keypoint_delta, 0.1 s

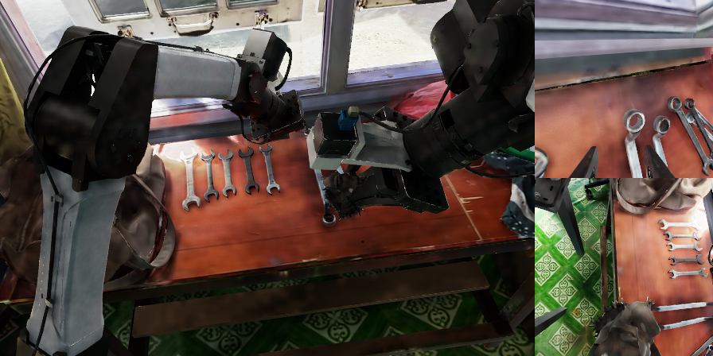R 75 337 274, -61 78 15, -5 -23 97, 24. L 26 508 579, 45 81 39, 89 -46 -6, 39. Camera 558, -4 75 66, 100 6 0

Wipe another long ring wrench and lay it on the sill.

R500500500499495523501505477 L505493503504496501513494504
